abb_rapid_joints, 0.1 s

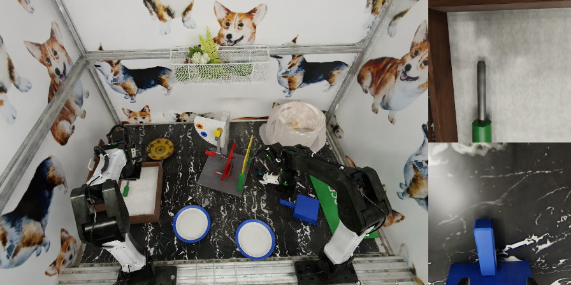R joints 21 100 69 -64 8 -40, 274 -221 71, -4 -17 -98, 89 -45 4, 37. L joints 13 98 74 -52 -9 13, 345 408 111, 19 19 -96, 3 -98 -19, 26. Camera -128 69 894, 63 -1 -77, -3 -100 -1
T_ROB_R: MoveAbsJ [21.3,99.7,69.2,-64.0,8.2,-40.4], vmax, fine, tool0;
T_ROB_R: g_MoveTo 36.8;
T_ROB_L: MoveAbsJ [12.8,98.3,73.9,-52.3,-8.5,12.7], vmax, fine, tool0;
T_ROB_L: g_MoveTo 25.5;

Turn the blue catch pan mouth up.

T_ROB_R: MoveAbsJ [21.7,99.7,69.1,-66.7,8.6,-40.5], vmax, fine, tool0;
T_ROB_R: g_MoveTo 37.3;
T_ROB_L: MoveAbsJ [14.1,100.3,76.2,-55.4,-10.3,13.6], vmax, fine, tool0;
T_ROB_L: g_MoveTo 25.2;
